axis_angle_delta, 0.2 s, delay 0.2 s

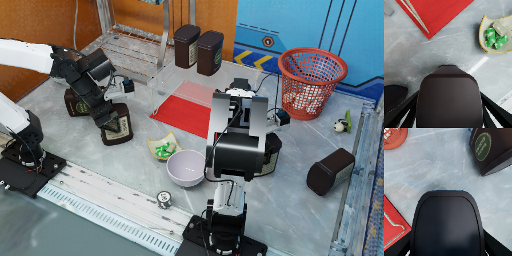R 266 -298 75, 35 -35 -87, -71 -71 0, 72. L 193 144 78, 29 -27 -92, -68 -73 0, 95. Camera -437 -434 807, 66 32 -68, 44 -90 0

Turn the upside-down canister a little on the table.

right position: -0.5 0.2 -0.3; rotation: 0.32 0.93 0.18 1.3; gripper: 9.5
left position: 0.0 0.0 0.0; rotation: -0.49 0.76 -0.43 0.2; gripper: 2.4
